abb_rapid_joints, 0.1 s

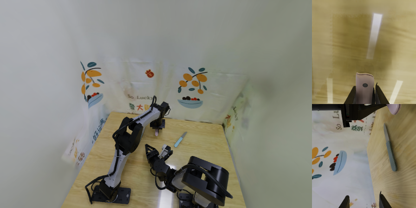R joints 64 96 15 68 30 95, 231 63 108, 81 55 -19, -14 -12 -98, 36. L joints -29 130 108 -63 -2 -30, 405 15 45, 10 0 -100, 2 -100 0, 23. Camera -67 3 838, 67 4 -74, 8 -100 2
T_ROB_R: MoveAbsJ [64.5,96.4,15.5,67.9,30.0,95.3], vmax, fine, tool0;
T_ROB_R: g_MoveTo 35.9;
T_ROB_L: MoveAbsJ [-29.4,130.0,107.5,-62.9,-2.2,-30.0], vmax, fine, tool0;
T_ROB_L: g_MoveTo 22.9;

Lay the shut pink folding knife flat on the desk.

T_ROB_R: MoveAbsJ [64.0,97.3,17.3,67.3,29.1,95.4], vmax, fine, tool0;
T_ROB_L: MoveAbsJ [-29.9,132.7,107.8,-60.1,-2.5,-29.6], vmax, fine, tool0;
T_ROB_L: g_MoveTo 12.4;
